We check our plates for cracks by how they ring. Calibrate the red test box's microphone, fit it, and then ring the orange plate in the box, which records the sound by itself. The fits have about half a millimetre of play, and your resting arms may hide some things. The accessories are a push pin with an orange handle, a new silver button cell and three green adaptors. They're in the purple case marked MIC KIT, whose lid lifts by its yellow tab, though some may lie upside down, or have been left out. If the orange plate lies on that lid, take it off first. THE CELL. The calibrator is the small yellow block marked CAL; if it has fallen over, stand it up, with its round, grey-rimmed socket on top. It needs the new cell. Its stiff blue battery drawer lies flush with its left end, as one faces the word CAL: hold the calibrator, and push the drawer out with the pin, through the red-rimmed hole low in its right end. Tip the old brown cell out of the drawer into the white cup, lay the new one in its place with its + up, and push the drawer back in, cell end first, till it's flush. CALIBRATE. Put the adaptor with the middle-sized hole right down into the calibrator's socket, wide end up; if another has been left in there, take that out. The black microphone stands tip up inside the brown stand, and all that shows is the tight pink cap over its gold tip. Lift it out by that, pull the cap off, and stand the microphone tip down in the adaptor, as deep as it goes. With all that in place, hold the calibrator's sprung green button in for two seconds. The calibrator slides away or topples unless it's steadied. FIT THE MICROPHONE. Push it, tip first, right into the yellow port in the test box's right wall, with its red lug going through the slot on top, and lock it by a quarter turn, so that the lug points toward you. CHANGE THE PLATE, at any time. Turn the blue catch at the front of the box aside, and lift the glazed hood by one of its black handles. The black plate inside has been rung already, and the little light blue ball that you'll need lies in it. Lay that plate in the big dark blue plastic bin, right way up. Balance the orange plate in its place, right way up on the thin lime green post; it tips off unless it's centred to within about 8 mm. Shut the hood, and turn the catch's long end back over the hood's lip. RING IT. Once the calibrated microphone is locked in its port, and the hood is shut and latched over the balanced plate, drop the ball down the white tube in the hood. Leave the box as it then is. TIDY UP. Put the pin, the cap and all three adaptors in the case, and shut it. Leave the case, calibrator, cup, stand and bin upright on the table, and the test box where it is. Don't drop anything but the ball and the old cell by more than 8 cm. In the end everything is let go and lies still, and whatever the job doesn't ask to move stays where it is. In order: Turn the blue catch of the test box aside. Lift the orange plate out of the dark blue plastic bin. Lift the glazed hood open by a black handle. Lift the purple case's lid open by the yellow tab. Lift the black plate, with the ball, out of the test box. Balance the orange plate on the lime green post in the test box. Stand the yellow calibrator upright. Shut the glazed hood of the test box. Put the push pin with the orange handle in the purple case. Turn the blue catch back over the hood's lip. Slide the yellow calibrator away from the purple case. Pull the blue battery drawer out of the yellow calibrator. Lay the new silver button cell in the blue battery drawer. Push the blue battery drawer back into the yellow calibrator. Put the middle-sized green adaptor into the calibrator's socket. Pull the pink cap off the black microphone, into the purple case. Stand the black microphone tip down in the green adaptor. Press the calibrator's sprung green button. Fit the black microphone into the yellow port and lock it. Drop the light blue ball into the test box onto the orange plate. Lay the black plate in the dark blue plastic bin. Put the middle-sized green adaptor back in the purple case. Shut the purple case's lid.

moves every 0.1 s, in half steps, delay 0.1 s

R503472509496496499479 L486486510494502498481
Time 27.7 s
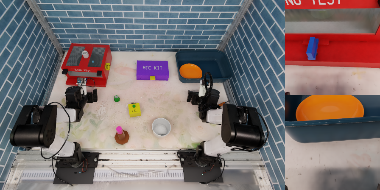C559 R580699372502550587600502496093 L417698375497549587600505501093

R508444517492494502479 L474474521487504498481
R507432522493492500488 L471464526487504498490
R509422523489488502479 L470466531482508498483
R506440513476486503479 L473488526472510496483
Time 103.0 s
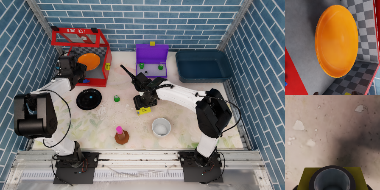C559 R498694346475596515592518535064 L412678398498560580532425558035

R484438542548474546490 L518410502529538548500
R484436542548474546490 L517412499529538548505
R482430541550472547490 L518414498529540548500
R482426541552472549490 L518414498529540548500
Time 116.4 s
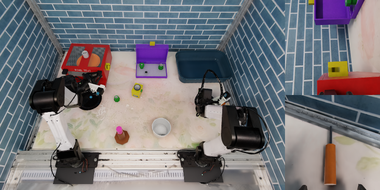C559 R610703350576556533540499409052 L435687396566508575496600493033

R543526540503492499500 L502486504507500500500
R525518538504488501500 L489478491511500502500
R508512534506488502500 L478474478511500502500
R495512526506488502500 L474470471512500503500
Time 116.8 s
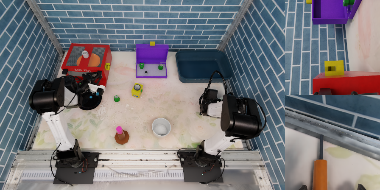C559 R617708352577555532539498408052 L433688395565508576496600493034

R492512519503490502500 L482468476512502503500
R491510513501490503500 L491472477512506503500
R492508509501492503500 L497478479511508502500
R492508509501492503500 L495480478511506502500
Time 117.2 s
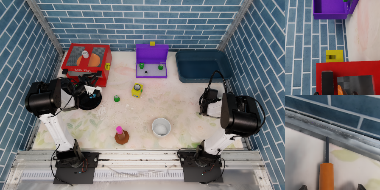C559 R617708353577555533540499409052 L430687392564508577496600493034

R493508507501492503500 L494480480511506502500
R491510506499492502500 L495478482511506502500
R492510504498494503500 L497476483511506502500
R493510500496496502500 L497476483509506504500
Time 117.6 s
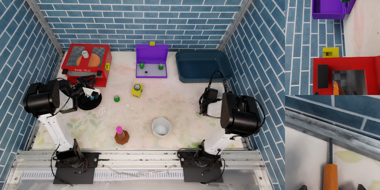C559 R616708354576555536542500409052 L427688389564508577497600492034

R494508498 L500476486511506505500
R497506498 L502476489511506505500
R498504496 L506480492509506504500
R499502497 L506482494509506504500
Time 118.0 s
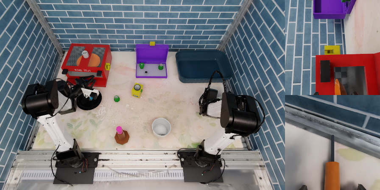C559 R616709354575555536543500410052 L426688388564508576497600492034

L508482496509506504500
L508482496509504504500
L505482496508504503500
L504486498506502502500
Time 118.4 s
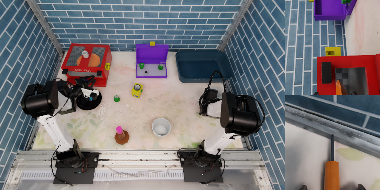C559 R616709354575556536543500410052 L427686388565507576496600495034

L503492499
hold
hold
hold
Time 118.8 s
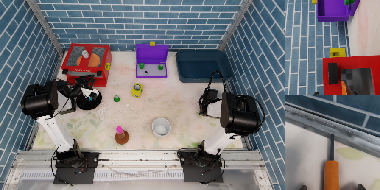C559 R616709354575556536543500410052 L427685388566506575495600496034

hold
R501500498500500500460 L487496506486496500500
R501500498500500500460 L475490510471490500500
R501500498500500500468 L463488512458486501500
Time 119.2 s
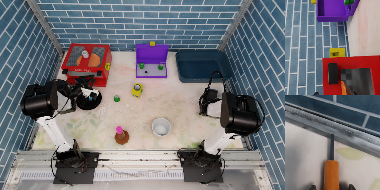C559 R616709354575556536543500410016 L427684387565508575495600493034

R500500500500500500485 L457496515448484502500
R500500500500500500486 L456520509438482500500
R500500500500500500486 L457538503432482498500
L460548495427480498500
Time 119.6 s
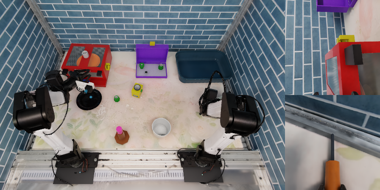C559 R616709354575556536543500410015 L421677391560523577494597476034

L459544492429480499500
R497470501502498501490 L463546490432482498496
R497440501 L466546487436484499500
R496426502503496499490 L471548483445486497500
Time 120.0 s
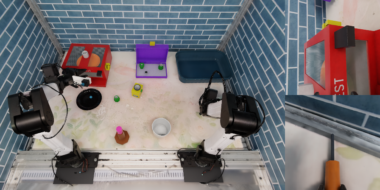C559 R616708353575556535543499410015 L416679392554541573496588454032

R480430506504482498490 L469554482442486498500
R461452505500466500490 L466564482437484497500
R446474502497452501490 L463564487433484496500
R437486504498446499490 L462562485432484498500
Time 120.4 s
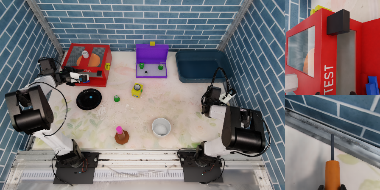C559 R613699353572555542551500414015 L411681392550556566500576436031

R436490513501444498490 L464562479432484498500
R435484522506442499490 L465564472430482497500
R437478526510442499490 L466558468432482498500
R436472527513440499490 L469552467433482496500
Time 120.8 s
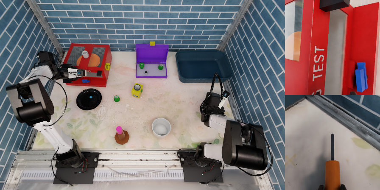C559 R604700350558558556571497429015 L405686394545572554504558419031

R436474525511440498490 L479542467447486496500
R434476524510440499490 L490536465460490495500
R434476521510440499490 L499532466470492495500
R434478516508440498490 L500526474477494495500
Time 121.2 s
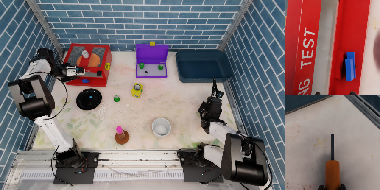C559 R594700351538558572589499455015 L402689392542581542508543410031

R434482514507440500490 L498522482482494495500
R431486510504440501490 L498520484484496495500
R430488509504440501490 L498518489486496496500
R426486506504438501490 L498512492492498497500
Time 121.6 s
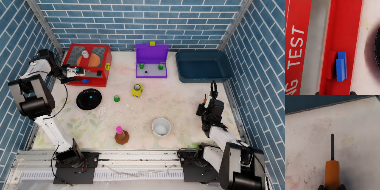C559 R586699351518558579598499479015 L402691390542583537510537408031

R427484505507438500490 L499504497
R427482505507438500490
R427482505507438500490
R425482505506438502490
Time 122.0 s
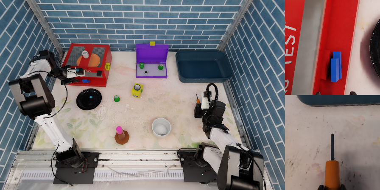C559 R577700350495559581600499506015 L402692389543583536511535407031

R426480506508438503490
R428476510508438503490
R428472510511438502490
R428468510512436503490
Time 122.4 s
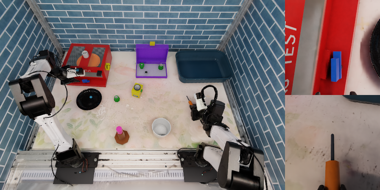C559 R567701349473561575594501533015 L402692390543583536511535407031

R426470506512436503490
R424470503511436505490
R423472500511436505490
R422472499510436507490
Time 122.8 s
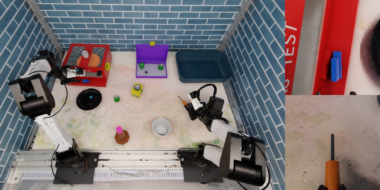C559 R560700349456560567584501554015 L402692390543583536511535407031

R424474495508436506490
R425474494508436506490
R428476493507438507490
R428478489507438507490
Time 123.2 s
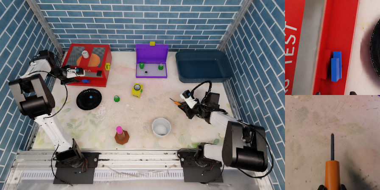C559 R551699349439560552565501576015 L402692390543583536511535407031

R429480487506440509490
R429478484505440511490
R431478485505440511490
R432478484502440511490
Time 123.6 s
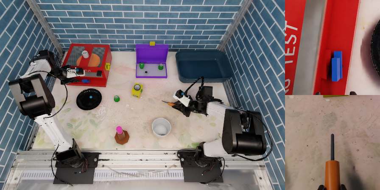C559 R540699349426560530538500593015 L402691390542583536510535407031

R433480482502440511490
R433480478500442512490
R451482477500458512490
R458480477497464512490
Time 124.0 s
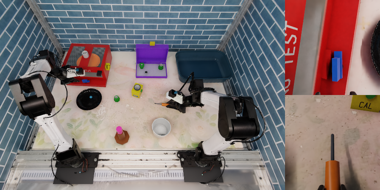C559 R532699349421560510511498599015 L402691390542583536510535407031

R461480479497468512490
R458480484497466512490
R464480486496472514490
R469480485494476513490
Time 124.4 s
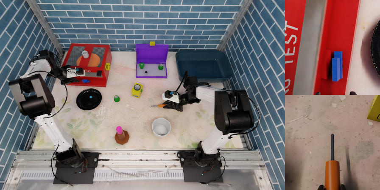C559 R527699348420560498496498600015 L402691390542583536510535407031

R473480487494480513490
R470480487495478511490
R470480487493478510490
R470482487493478510490
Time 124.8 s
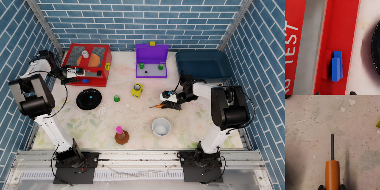C559 R525699347421560491486497599015 L402691390542583536510535407031

R477482487492486512490
R483484486491492511490
R489482488491496511490
R488482490491498511490
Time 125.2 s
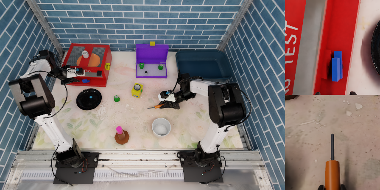C559 R523699347421560486481497598015 L402691390542583536510535407031

R488482492491498511490
R487482494492498512490
R489484495493498510490
R492490494496498507490
